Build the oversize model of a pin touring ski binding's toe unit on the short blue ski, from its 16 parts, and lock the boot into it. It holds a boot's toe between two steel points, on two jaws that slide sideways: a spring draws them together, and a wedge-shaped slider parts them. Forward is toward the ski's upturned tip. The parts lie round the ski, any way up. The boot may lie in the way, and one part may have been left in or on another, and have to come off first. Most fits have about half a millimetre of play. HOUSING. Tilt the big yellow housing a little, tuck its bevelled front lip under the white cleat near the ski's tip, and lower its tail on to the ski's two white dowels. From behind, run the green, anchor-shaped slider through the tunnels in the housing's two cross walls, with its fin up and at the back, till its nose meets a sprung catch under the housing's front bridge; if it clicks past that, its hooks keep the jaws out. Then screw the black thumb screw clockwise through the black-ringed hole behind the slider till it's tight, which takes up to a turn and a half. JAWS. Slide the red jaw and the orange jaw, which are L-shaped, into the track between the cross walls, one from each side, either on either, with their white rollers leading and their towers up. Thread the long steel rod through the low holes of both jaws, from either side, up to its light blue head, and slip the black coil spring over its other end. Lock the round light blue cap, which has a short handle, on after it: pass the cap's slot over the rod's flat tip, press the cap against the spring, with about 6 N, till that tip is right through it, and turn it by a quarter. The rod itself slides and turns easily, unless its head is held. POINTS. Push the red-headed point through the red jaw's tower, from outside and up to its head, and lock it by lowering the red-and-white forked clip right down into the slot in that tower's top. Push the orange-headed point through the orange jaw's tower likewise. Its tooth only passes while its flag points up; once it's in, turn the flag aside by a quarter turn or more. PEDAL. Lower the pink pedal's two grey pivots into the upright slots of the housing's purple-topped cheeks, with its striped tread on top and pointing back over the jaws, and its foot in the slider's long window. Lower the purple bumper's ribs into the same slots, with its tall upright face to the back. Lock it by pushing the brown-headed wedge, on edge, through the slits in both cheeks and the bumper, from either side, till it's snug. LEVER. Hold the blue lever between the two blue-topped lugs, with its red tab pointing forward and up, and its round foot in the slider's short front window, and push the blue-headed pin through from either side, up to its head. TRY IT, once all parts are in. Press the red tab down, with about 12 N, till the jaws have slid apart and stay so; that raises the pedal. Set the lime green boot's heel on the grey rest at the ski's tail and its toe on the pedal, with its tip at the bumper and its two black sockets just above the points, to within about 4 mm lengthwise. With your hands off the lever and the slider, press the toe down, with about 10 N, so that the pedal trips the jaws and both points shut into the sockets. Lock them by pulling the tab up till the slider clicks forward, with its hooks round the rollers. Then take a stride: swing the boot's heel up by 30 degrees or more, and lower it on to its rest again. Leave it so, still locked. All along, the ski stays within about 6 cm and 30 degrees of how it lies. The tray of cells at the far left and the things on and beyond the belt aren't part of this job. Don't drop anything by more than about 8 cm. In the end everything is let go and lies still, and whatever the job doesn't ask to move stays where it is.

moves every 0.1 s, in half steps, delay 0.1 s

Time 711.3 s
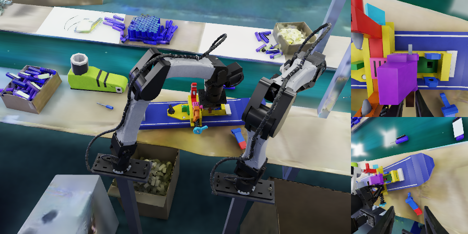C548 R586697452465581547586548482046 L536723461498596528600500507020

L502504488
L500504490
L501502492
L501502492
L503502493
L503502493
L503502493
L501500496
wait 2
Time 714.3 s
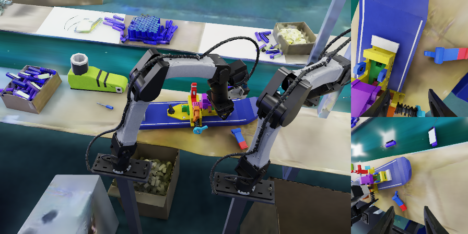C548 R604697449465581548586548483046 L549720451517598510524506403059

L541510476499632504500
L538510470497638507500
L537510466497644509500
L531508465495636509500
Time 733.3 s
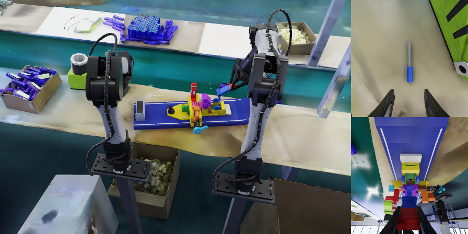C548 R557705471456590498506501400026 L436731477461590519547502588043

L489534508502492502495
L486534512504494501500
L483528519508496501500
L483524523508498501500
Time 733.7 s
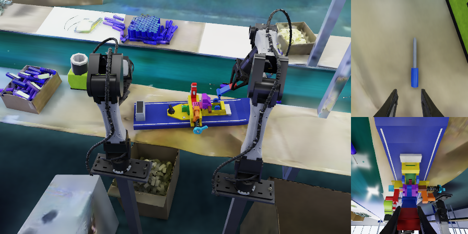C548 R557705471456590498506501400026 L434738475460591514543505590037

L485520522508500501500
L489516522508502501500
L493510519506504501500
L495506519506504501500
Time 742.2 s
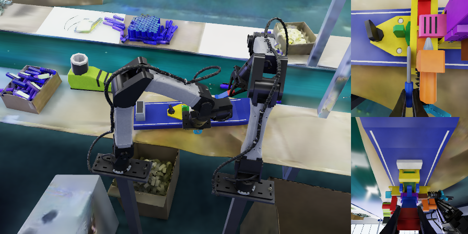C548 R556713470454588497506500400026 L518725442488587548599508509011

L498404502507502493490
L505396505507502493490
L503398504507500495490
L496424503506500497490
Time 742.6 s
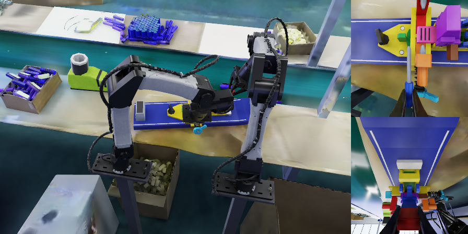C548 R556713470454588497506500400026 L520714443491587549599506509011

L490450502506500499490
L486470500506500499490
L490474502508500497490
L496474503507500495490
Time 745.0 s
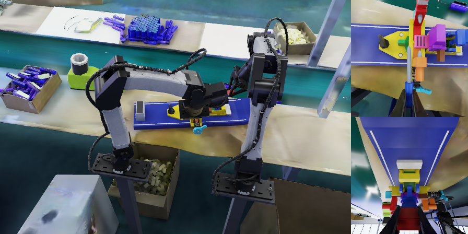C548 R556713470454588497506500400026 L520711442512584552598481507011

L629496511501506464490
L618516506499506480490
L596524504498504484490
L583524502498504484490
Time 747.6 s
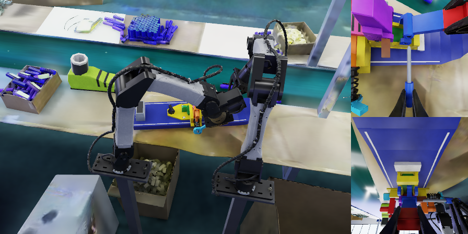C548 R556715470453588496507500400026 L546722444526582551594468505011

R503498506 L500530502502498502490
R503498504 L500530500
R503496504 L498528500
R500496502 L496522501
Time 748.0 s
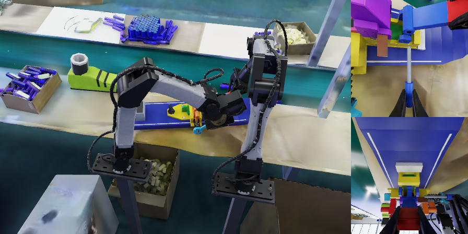C548 R556715470453588497507501400026 L547724444526582551594467505011

R500496502 L494518503503496504490
R500496502 L492516503503496506490
R500496500 L492516503503498506490
R500496500 L492516503503498506490
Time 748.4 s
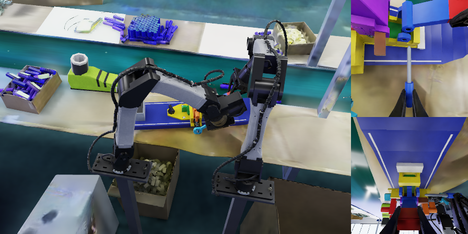C548 R556715470454589498507501400026 L547725443526582551594467505011

L492512503503498506490
L492508503
L494504503
L496502501
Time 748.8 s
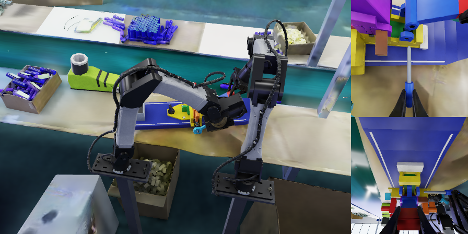C548 R556715470454589498508502400026 L547726444524582552595468505011

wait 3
R500500500500500498490
R498500500
R500502500
R500502500
R502504500
R500506498
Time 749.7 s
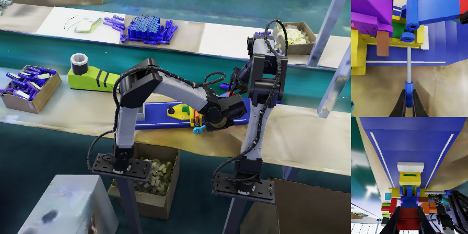C548 R556715470454589499508502400026 L547726444524582553595468506011

R502506498
R502508500
R502508500
R502510500
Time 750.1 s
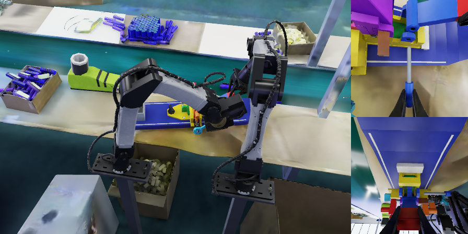C548 R556716470454589498508502400026 L546726444524582553595469506011

R502512500
R502512500
R500514500
R500516500
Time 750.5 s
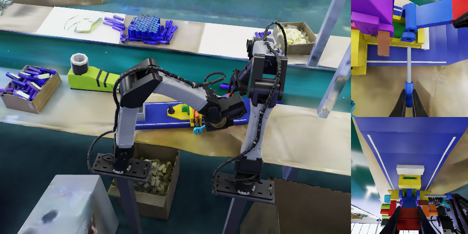C548 R556717470454589499507502400026 L546726444524582553595469506011

R502516500
R502522502
R502522502
R502520502
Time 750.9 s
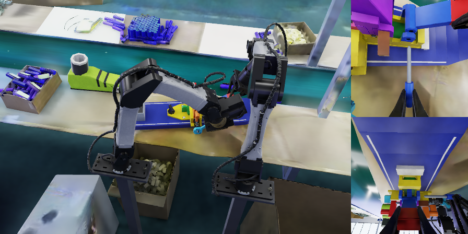C548 R556717470453588500507503400026 L546726444524582553595469506011

R500500500500500500490
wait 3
R500498500498498500490
R498496500496496499490
R498496500
hold
hold
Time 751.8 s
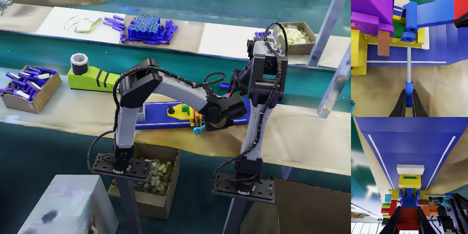C548 R556716470454589500507503400026 L546726444524582553595469506011

R498504500
R498506500
R498508498
R498510498
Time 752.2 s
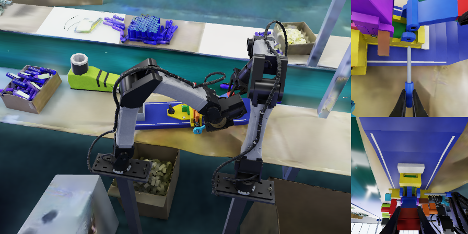C548 R556716470454589498508502400026 L546726444524582553595469506011

R500506500
hold
hold
hold
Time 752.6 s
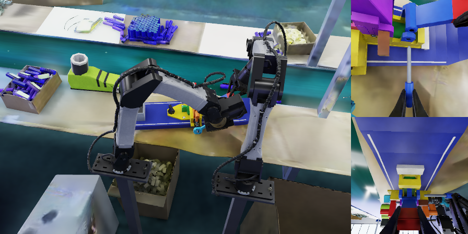C548 R556717470454589498509502400026 L546726444524582553595469506011

R500500498
R502498498502500502490
R500500498
R500502498
hold
R500504498
R500506498
R500508498
R502512498
R502514498
R502516498
R502518498
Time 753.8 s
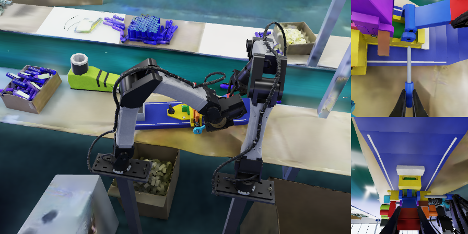C548 R556718470454589498508502400026 L546726444524582553595469506011

R502516498
R502516498
R500514498
R500514498
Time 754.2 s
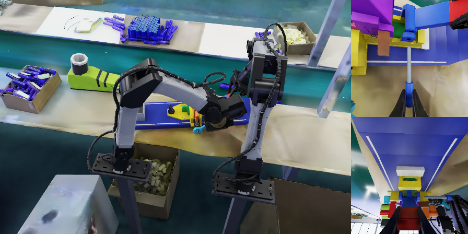C548 R556718470453588498508502400026 L546726444524582553595469506011

R500514498
R500500500
R500500500
hold
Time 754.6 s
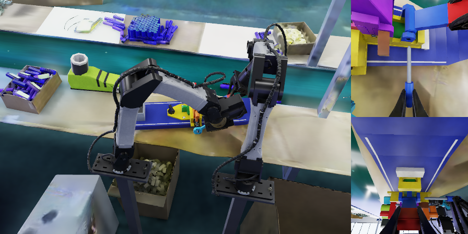C548 R556719470453588498508502400026 L546726444524582553595469506011

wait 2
R498502498
R498506500
R498510500
R498510500
R498508500
R498508500
R498508500
R498508500
R498506500
R498506500
R498506500
R498506500
R500500500
R500492500
R500492500
R500494500
R500494500
R500494500
R500494500
R500494500
R500494500
R500494500
R500494500
R500494500
R500494500
R500494500
R500494500
R500494500
R500494500
R500494500
R500496500
R500496500
hold
R500498500
R500500500
hold
R500504500
R500504500
R502506500
R502508500
R502508500
R500508500
R500508500
R502508500
R500508500
R500508500
R500508500
R500506500
R500506500
R498506500
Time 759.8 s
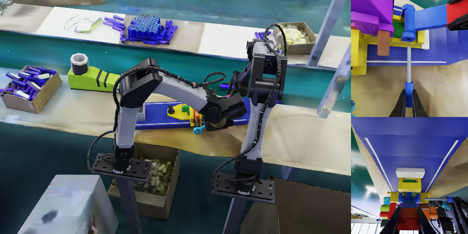C548 R556719470453588498508502400026 L546726444524582552595469506011

R500506500
R500506500
R500506500
R500506500
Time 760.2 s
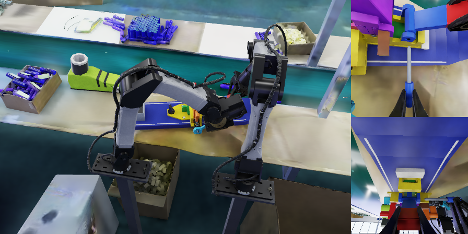C548 R556719470452588499507502400025 L546726444524582552595469506011

R500504500
R504508501499498496490
R506510501499498494490
R506510501499498494490
R506510501499498494490
R506510501
R506510501
R506510501
R504510501
R506510501
R504510501
R502506502500498498490
R500502500500500500490
R498504500
R498506500
R498506500
R498506500
R498506500
R498506500
R498506500
R498506500
R498506500
R498506500
R498502502500502502490
R496498503500504502490
R496494503501506504490
R496492503501508504490
R496492503501508504490
R496492503501506504490
R496492503501506504490
R496492503501508504490
R496492503501508504490
R496492503501506504490
R496492503501506504490
R496492503501506504490
R496488503501510504490
R496486503499512506490
R494484503499514506490
R494482503499516506490
R494482503499516506490
R494482503499514506490
R494480503499514506490
R494478503499514506490
R496480503499514506490
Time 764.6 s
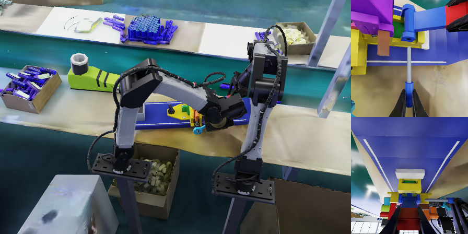C548 R556720470452588499507502400025 L546726444524582552595469506011

R496480503501512506490
R494480503501510506490
R494482503503506506490
R494486503503504506490
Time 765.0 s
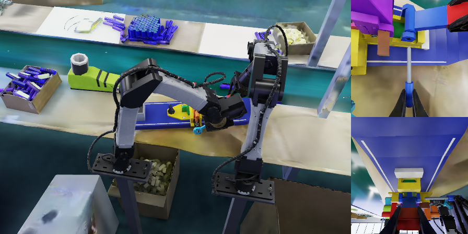C548 R556718470452588500502501400025 L546726444524582552595469506011

R493490505503502506490
R495494505
R497496507
R499498506
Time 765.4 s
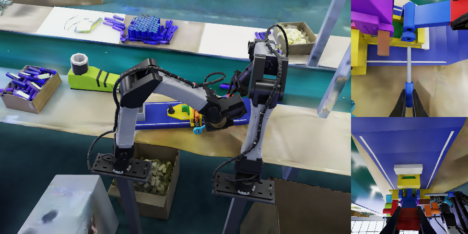C548 R555717470450587500501501400025 L546726444524582552595469506011

R501500506
R503500506
R503500506
R503500506
R503500506
R503500506
R501500506
R503500504
hold
R503498504501496496490
R503496504501492492490
R505496503500490490490
R506500501500488486490
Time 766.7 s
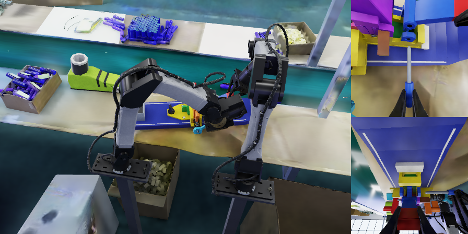C548 R556715472451587503503505400026 L546726444524582552595469506011

R504512487492490489490
R504518489493492491490
R504520489493494491490
R502520490491496493490
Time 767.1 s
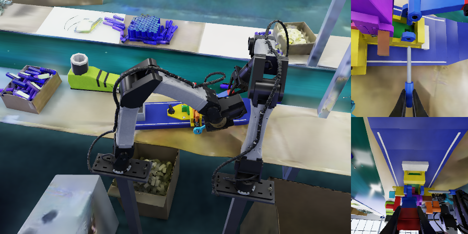C548 R556714472452588503505506400026 L546726444524582552595469506011

R502520490491496493490
R502520490491496493490
R502520490491496493490
R502520490491496493490
R502516488491498495490
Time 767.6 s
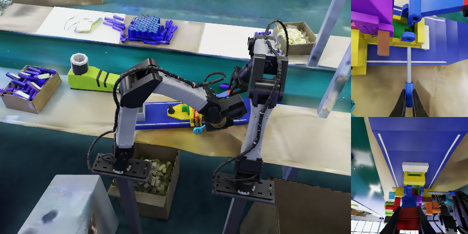C548 R556715472454589502506505400026 L546726444524582552595469506011

R500510488493498497490
R500506488
R498506488
R498506490
R498506490
R498506490
R500506490
R500504490
R500506490
R500506490
R501504492
R501504492
R501496492
R503488491
R500486488494502499490
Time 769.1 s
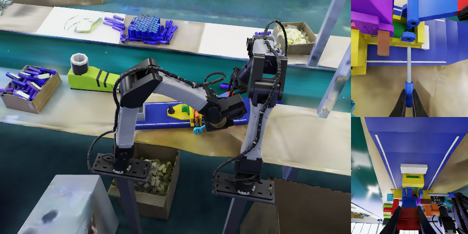C548 R556716471454589499507503400025 L546726444524582552595469506011

R500486490494502499490
R499486494496502499490
R499486492494502499490
R499486492494502499490
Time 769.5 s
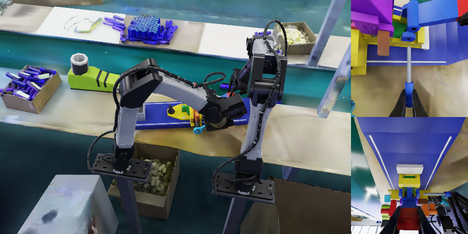C548 R556716470456590498508501400025 L546726444524582552595469506011

R499486492494504501490
R499488492494504501490
R499488492494504501490
R499488492494504501490
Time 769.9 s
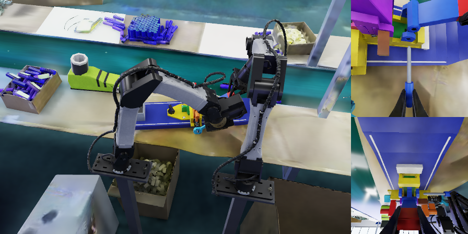C548 R556715470456590497507500400025 L546726444524582552595469506011

R499490494
R499490508
R497492507
R497494509
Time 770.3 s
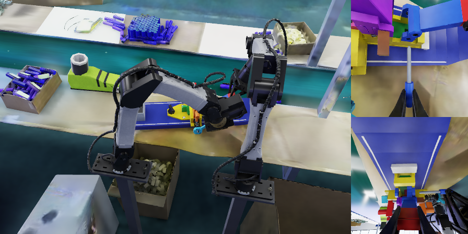C548 R556715468457590494507496400026 L546726444524582552595469506011

R499496508
R499496506
R499498506
R499498506
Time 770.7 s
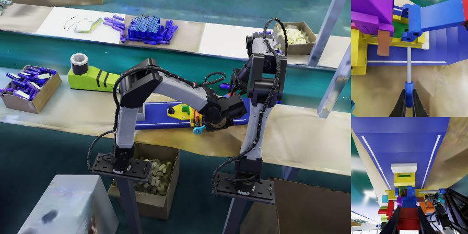C548 R556714468457590494506496400026 L546726444524582552595469506011

R499498506
R499498506
R499498506
R499498506
R501498506
R501498506
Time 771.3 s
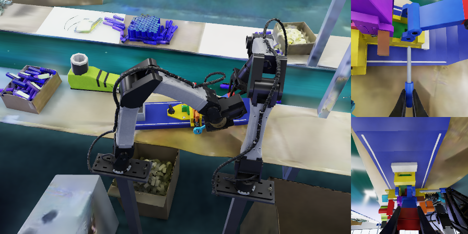C548 R556714468456590494506497400026 L546726444524582552595469506011

R501498506
R501498504
hold
hold
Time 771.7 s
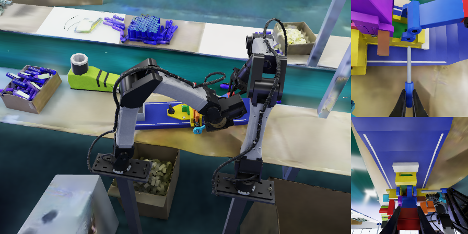C548 R556714469456590495506498400026 L546726444524582552595469506011

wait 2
R500498502504500501490
R499500506
R499500506508500501490
R497500507508500501490
R498502502506500501490
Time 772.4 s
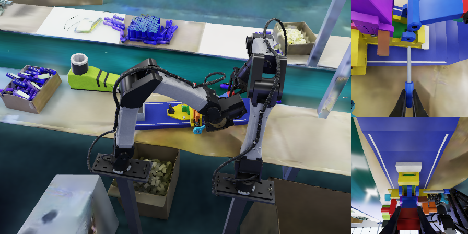C548 R556715471456590498506500400026 L546726444524582552595469506011

R498504498
R499502494
R499500492
R499498492
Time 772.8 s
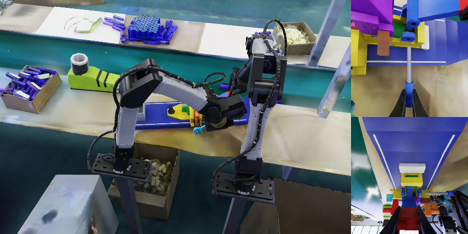C548 R556715471456590499506502400026 L546726444524582552595469506011

R498498490
R498498490
R499498492
R497498496
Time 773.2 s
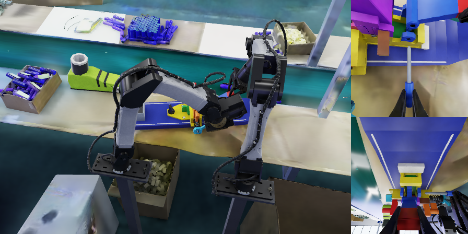C548 R555715471456590499506502400026 L546726444524582552595469506011

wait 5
R500500500498500498490
R502500500
R502502500
hold
R502504500
R502504500
R502506500
R502508500
R502510500
R502512500
R502514500
R502516500
R502518500
